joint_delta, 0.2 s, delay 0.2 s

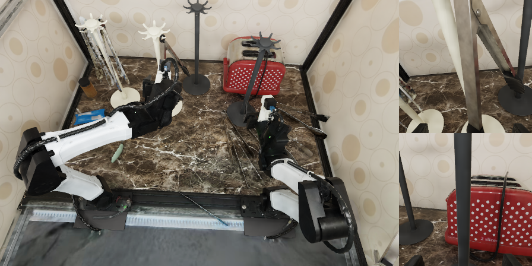R joints 10 64 12 52 1 -1, 341 -246 200, 99 16 0, 16 -99 0, 68. L joints -52 82 64 -7 -57 -9, 350 96 294, 96 14 -24, 10 -97 -20, 72. Camera -158 -40 862, 48 0 -88, 4 -100 2

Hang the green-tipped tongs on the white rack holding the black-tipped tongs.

R500500500500500500501 L586430455344662488499
